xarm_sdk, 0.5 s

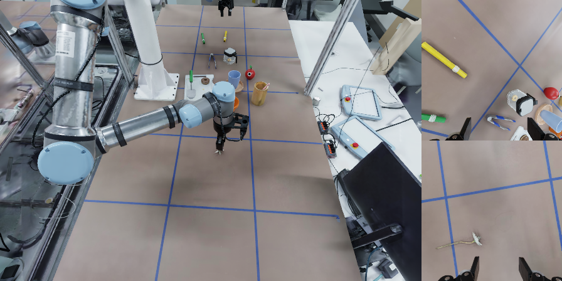R 432 -574 204, 2 2 -100, -18 -98 -2, 64. L 434 539 217, 7 -45 -89, 60 -69 40, 88. Camera 410 -1123 1006, -3 57 -82, 100 5 0
right.set_servo_cartesian([431.8, -574.3, 204.3, -178.6, -1.1, -10.2])
right.set_gripper_position(625)
left.set_servo_cartesian([434.4, 538.8, 216.6, 155.7, 12.9, 35.4])
left.set_gripper_position(850)

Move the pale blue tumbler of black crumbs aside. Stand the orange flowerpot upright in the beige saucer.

right.set_servo_cartesian([432.5, -383.1, 191.4, -174.5, -0.8, -22.2])
right.set_gripper_position(497)
left.set_servo_cartesian([432.1, 323.1, 194.9, 150.9, 34.5, 69.5])
